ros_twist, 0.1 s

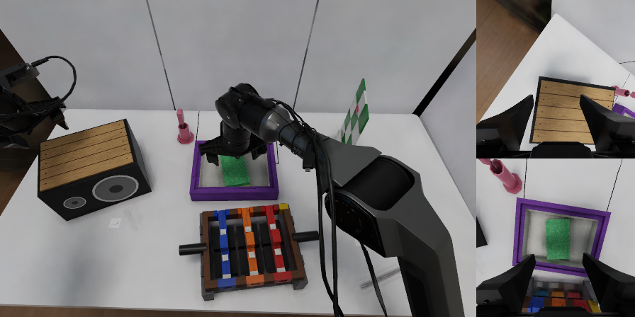R 413 -1 106, 22 4 -97, 20 -98 0, 87. L 420 436 182, 34 8 -94, 53 -84 13, 84. Camera 3 -16 637, 61 1 -79, 1 -100 0

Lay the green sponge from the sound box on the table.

right_twist: {linear: {x: 0.000, y: 0.000, z: 0.000}, angular: {x: 0.00, y: 0.00, z: 0.00}}
right_gripper: {position: 0.088}
left_twist: {linear: {x: 0.002, y: -0.003, z: -0.001}, angular: {x: 0.00, y: 0.00, z: 0.00}}
left_gripper: {position: 0.085}
